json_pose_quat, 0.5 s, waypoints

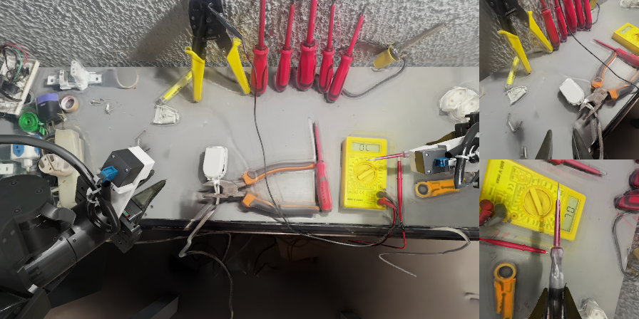R 427 -249 76, 18 39 -90, 93 24 29, 13. L 336 180 132, 63 -48 -61, -63 -78 -3, 17. Camera 276 23 609, 21 7 -98, 8 -100 -5
{"right": {"position": [0.427, -0.249, 0.076], "rotation": [0.044, -0.578, -0.785, -0.218], "gripper": 0.013}, "left": {"position": [0.336, 0.180, 0.132], "rotation": [0.132, 0.845, -0.305, 0.418], "gripper": 0.017}}

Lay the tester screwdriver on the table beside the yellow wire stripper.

{"right": {"position": [0.377, -0.309, 0.090], "rotation": [0.031, -0.607, -0.759, -0.233], "gripper": 0.009}, "left": {"position": [0.336, 0.173, 0.135], "rotation": [0.136, 0.853, -0.265, 0.428], "gripper": 0.000}}
